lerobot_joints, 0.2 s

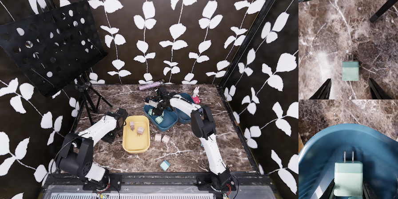R joints 31 136 113 -45 -19 -34, 441 21 34, 13 45 -88, 93 -36 -4, 41. L joints -18 84 53 -61 -30 -97, 237 314 71, 9 49 -87, 98 -20 -1, 64. Camera -129 59 867, 64 0 -77, 0 -100 1
{"right_j1.pos": 31.0, "right_j2.pos": 136.2, "right_j3.pos": 113.2, "right_j4.pos": -45.3, "right_j5.pos": -18.8, "right_j6.pos": -34.4, "right_grip.pos": 43, "left_j1.pos": -17.8, "left_j2.pos": 83.9, "left_j3.pos": 52.8, "left_j4.pos": -61.4, "left_j5.pos": -29.9, "left_j6.pos": -97.4, "left_grip.pos": 68}

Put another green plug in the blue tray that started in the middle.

{"right_j1.pos": 31.1, "right_j2.pos": 136.7, "right_j3.pos": 111.8, "right_j4.pos": -41.7, "right_j5.pos": -17.6, "right_j6.pos": -34.2, "right_grip.pos": 0, "left_j1.pos": -17.8, "left_j2.pos": 83.9, "left_j3.pos": 52.8, "left_j4.pos": -61.4, "left_j5.pos": -29.9, "left_j6.pos": -97.4, "left_grip.pos": 68}
